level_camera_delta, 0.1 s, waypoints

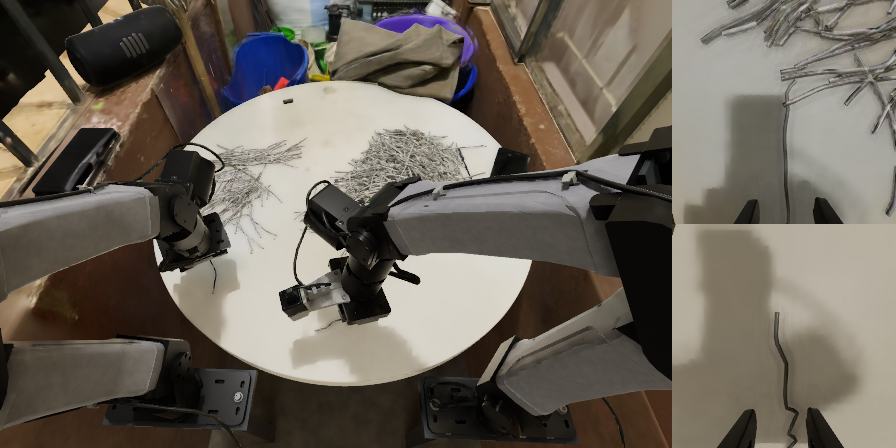R 9 539 210, -19 98 -7, -29 2 96, 32. L -252 539 326, -17 93 31, 89 1 46, 34. Camera 578, -1 81 58, 100 2 0

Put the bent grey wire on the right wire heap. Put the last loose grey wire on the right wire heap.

R500517501501501499501 L499518501496498497501
